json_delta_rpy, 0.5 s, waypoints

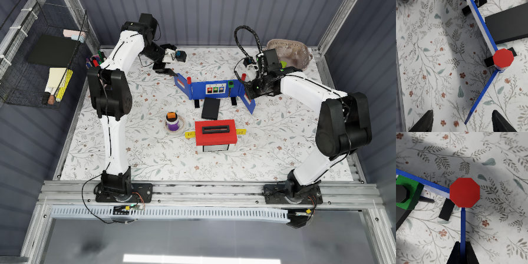R 389 -167 108, 48 23 -85, 43 -90 0, 4. L 473 125 150, 14 -61 -78, -89 26 -37, 60. Camera -196 23 840, 47 2 -88, 1 -100 -1

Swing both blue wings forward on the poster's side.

{"right": {"rotation": {"roll": -0.1, "pitch": 0.0, "yaw": -0.1}, "grip": 0.00}, "left": {"position": {"x": -11.1, "y": -8.1, "z": -8.2}, "rotation": {"roll": -2.1, "pitch": 3.4, "yaw": -1.7}}}
